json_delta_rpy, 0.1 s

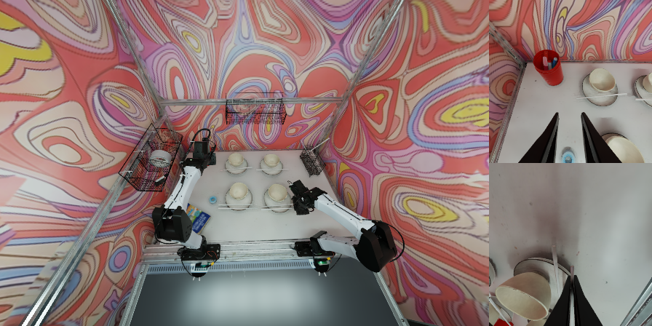R 199 -242 75, 20 -8 -98, -98 -3 -20, 4. L 447 271 264, 77 0 -64, 1 -100 1, 30. Camera -125 76 882, 64 -2 -76, -3 -100 0

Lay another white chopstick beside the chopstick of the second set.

{"right": {"grip": 0.00}}
